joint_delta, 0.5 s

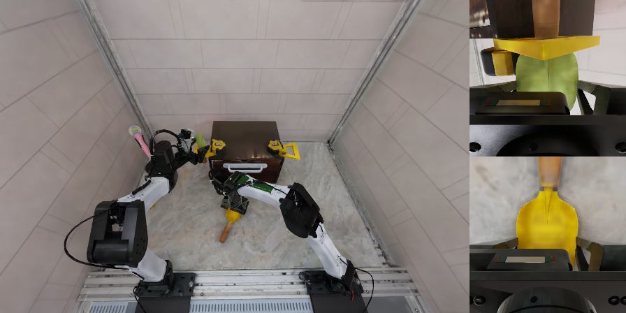R joints 51 137 110 -64 0 72, 283 52 21, -1 -1 -100, 35 94 -1, 67. L joints 0 94 56 30 36 6, 481 200 266, 79 -60 -11, 61 80 2, 72. Camera -51 60 811, 64 -1 -77, -1 -100 0

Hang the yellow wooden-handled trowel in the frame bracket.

R513453492468500513460 L500500500500500500515
